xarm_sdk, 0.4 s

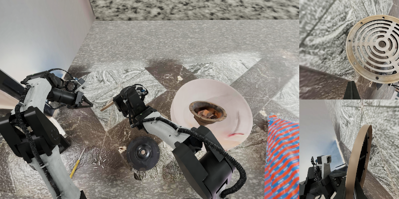R 440 145 121, 59 65 -47, -36 -31 -88, 9. L 432 281 78, 7 -67 -74, -17 -73 66, 0. Camera 96 -11 698, 51 -1 -86, -1 -100 0
right.set_servo_cartesian([439.6, 145.3, 121.0, -118.2, 2.9, -43.9])
right.set_gripper_position(83)
left.set_servo_cartesian([432.4, 281.0, 77.6, 138.2, -9.4, -4.7])
left.set_gripper_position(0)

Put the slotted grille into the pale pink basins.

right.set_servo_cartesian([438.8, 146.0, 123.0, -118.0, 3.0, -43.7])
right.set_gripper_position(0)
left.set_servo_cartesian([436.4, 279.4, 82.0, 137.2, -10.4, -4.1])
